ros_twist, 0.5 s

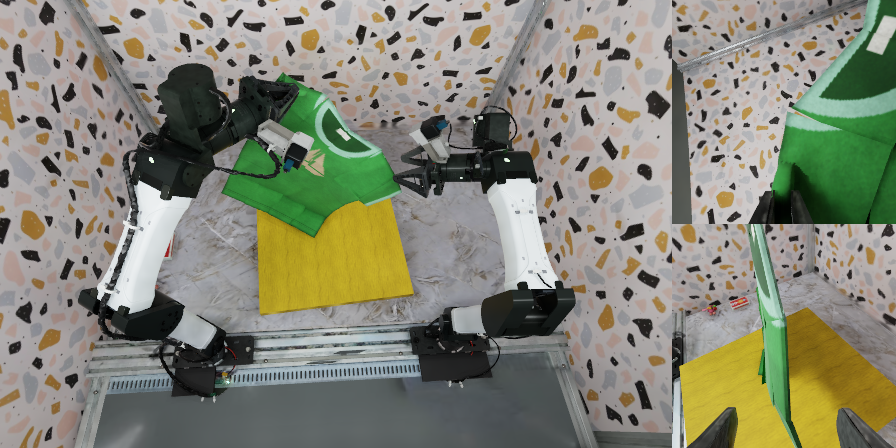R 298 -167 352, 34 86 -39, 90 -41 -12, 63. L 330 54 536, 67 -73 -12, 14 28 -95, 11. Camera -172 8 960, 49 -3 -87, -6 -100 1

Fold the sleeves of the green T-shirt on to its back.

right_twist: {linear: {x: 0.012, y: 0.034, z: -0.016}, angular: {x: 0.00, y: 0.00, z: 0.10}}
right_gripper: {position: 0.062}
left_twist: {linear: {x: 0.000, y: 0.000, z: 0.000}, angular: {x: 0.00, y: 0.00, z: 0.00}}
left_gripper: {position: 0.000}
